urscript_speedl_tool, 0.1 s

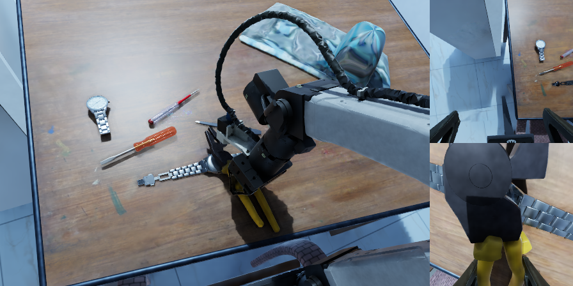R 143 546 194, -17 98 -14, 79 22 57, 48. L -294 258 136, -12 88 46, 97 0 25, 93. Camera 568, 14 88 45, 99 -15 0

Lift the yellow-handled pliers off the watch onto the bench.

speedl(in_tool([-0.009, -0.023, -0.094, 0.00, 0.00, 0.00]), a=5) # right
rq_move(244) # right
speedl(in_tool([0.000, 0.000, 0.000, 0.00, 0.00, 0.00]), a=5) # left
rq_move(0) # left
